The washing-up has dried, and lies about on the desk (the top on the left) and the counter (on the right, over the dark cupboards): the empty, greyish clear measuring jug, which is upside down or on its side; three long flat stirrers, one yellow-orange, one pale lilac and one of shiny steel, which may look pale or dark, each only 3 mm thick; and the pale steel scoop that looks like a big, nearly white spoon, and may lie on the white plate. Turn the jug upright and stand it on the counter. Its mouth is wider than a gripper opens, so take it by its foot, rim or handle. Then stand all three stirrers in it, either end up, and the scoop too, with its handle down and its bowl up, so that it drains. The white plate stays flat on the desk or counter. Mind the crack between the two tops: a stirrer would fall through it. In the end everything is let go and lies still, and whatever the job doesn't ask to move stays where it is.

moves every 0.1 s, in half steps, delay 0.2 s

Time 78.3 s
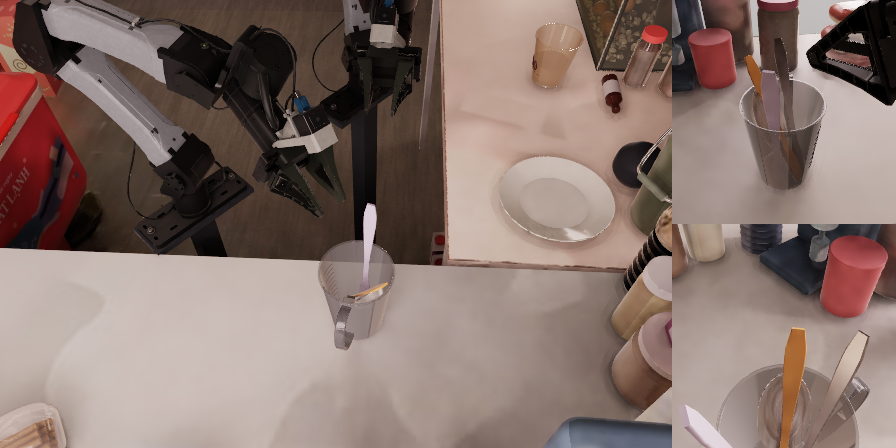C552 R499642368558545432426495433036 L516639409482526405402500518035

R489460497496510490500
R493472498499506493500
R494472500499506493500
R496472501499504493500
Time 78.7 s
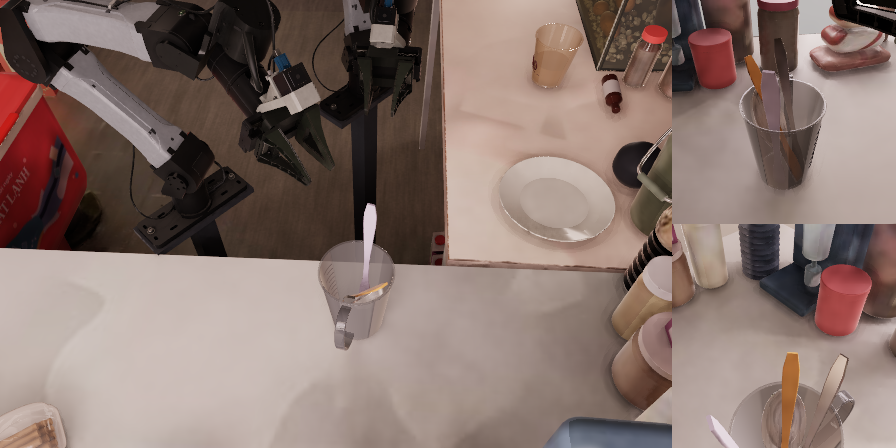C552 R495630371559540430425497434036 L516639409482526405402500518035

R497472500499504493500
R497480500497502494500
R499490501
hold
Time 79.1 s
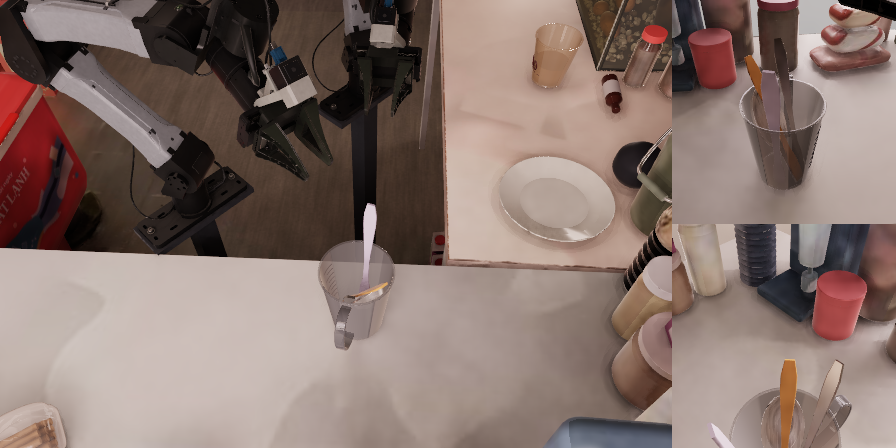C552 R495627371559539429423499436036 L516639409482526405402500518035

hold
hold
hold
hold
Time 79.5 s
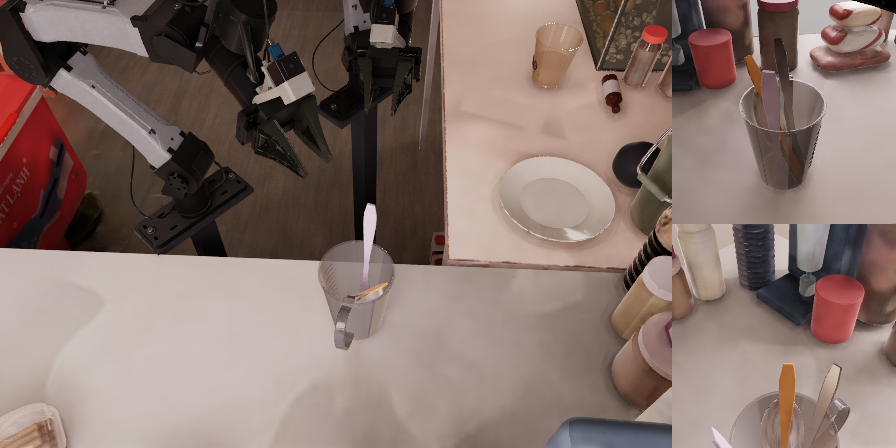C552 R495626371559538428423499436036 L516639409482526405402500518035

hold
hold
hold
hold
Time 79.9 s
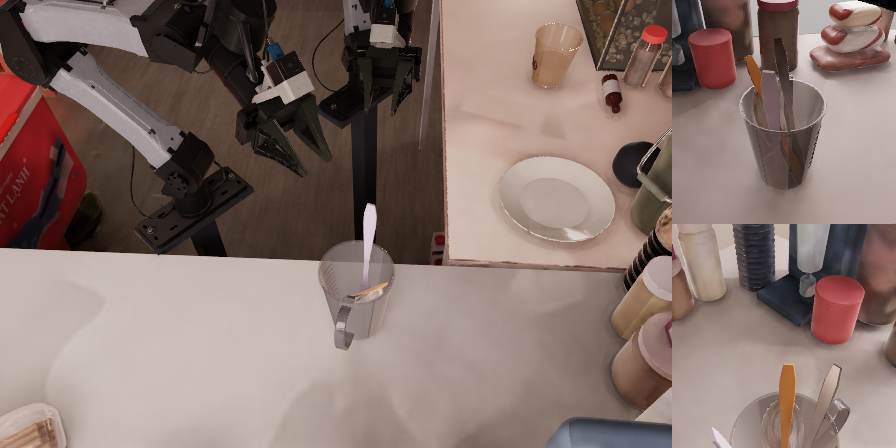C552 R495626371559538428423499436036 L516639409482526405402500518035

hold
hold
hold
hold
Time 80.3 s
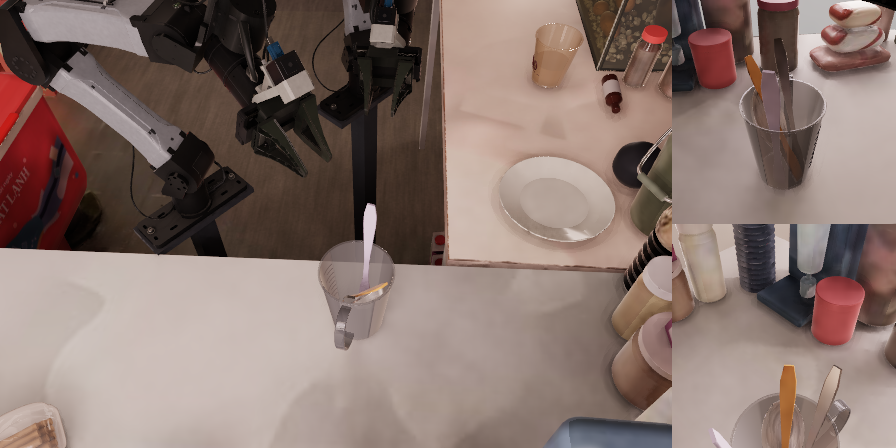C552 R495626371559537428423499436036 L516639409482526405402500518035

hold
hold
hold
hold
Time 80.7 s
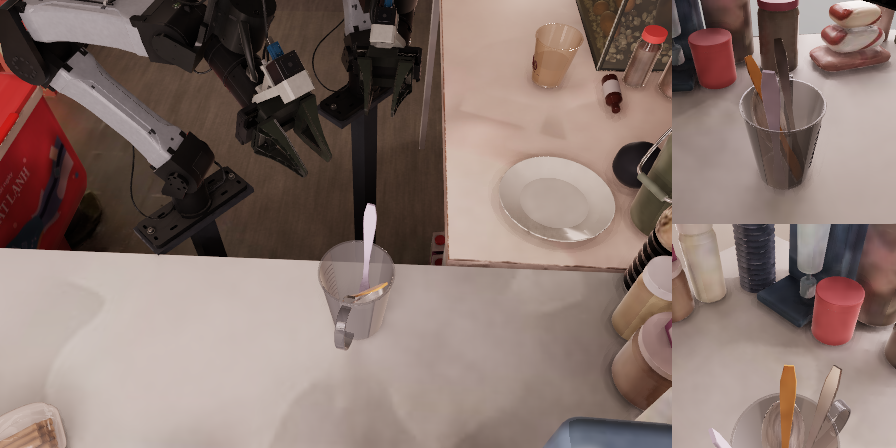C552 R495626371559537428423499436036 L516639409482526405402500518035

done
